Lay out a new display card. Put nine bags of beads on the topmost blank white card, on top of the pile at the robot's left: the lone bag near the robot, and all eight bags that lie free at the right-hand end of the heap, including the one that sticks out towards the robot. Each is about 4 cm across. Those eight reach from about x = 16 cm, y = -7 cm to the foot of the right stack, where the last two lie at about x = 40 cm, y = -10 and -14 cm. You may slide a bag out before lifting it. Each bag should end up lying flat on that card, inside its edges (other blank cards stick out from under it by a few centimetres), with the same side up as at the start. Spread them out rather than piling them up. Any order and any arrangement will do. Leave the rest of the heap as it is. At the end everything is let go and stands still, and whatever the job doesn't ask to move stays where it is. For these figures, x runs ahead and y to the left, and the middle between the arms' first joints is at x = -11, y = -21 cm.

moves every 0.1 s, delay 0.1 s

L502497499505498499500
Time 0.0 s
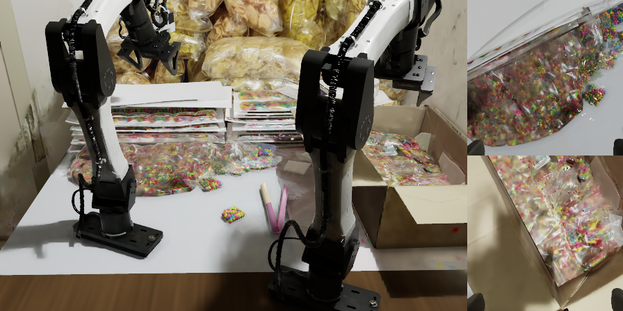C528 R579584462521587544592498460094 L452586516517590541592502460094

L504494499509496497500
L512505489510497496500
L521513479511500496500
L531528467509504495500
L535536462509506495500
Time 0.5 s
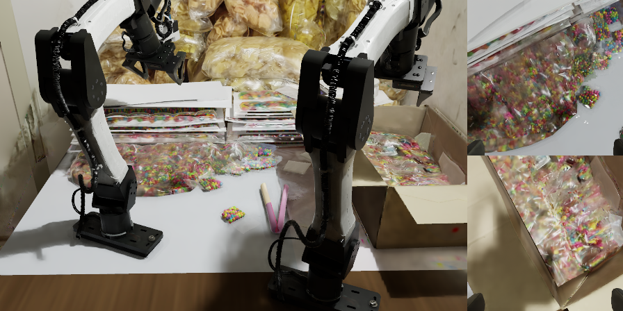C528 R579584462521587544592498460094 L457592510520587545591501458094

L538541462509507493494
L540542463510506492494
L544544466509506492488
L548546467507506491488
L551544465507507490488
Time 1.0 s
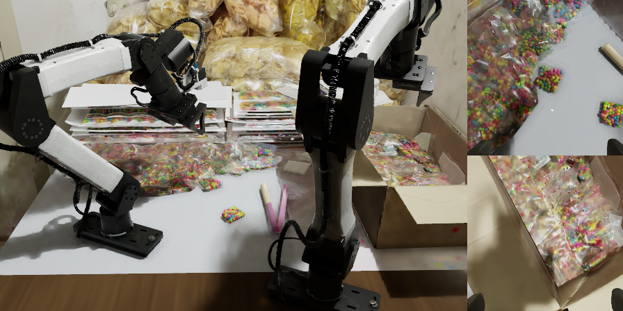C528 R579584462521587544592498460094 L474615488532585542579500439082

L554540461507508487488
L551538457506511487488
L548538457505512488488
L532538471503506493491
L520539483501501497495
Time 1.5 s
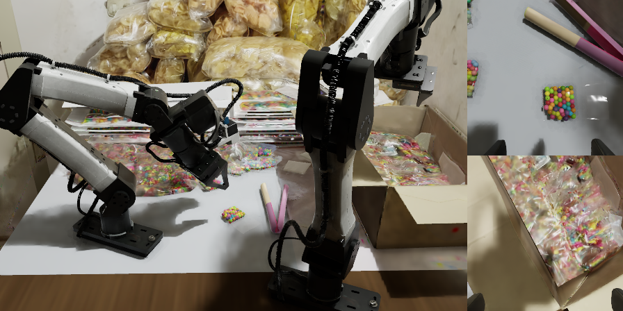C528 R579584462521587544592498460094 L491638465546583533559499419060

L512527498500494499500
L510516505500491500500
L511505506500492499500
L509500506501493499500
L508494506502495498500
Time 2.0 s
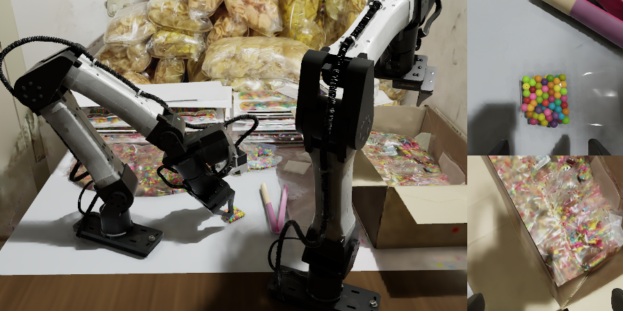C528 R579584462521587544592498460094 L492651463538587531561502421058

L508492506502496497500
L509490505502497496500
L509489505502497496500
L508489505502498496500
L508490505502498497500
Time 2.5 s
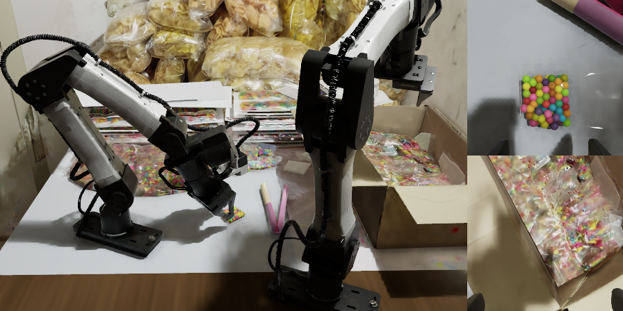C528 R579584462521587544592498460094 L493652463537587532563502422058

L507491504502498497500
L504494503502499498500
L501498502
hold
hold
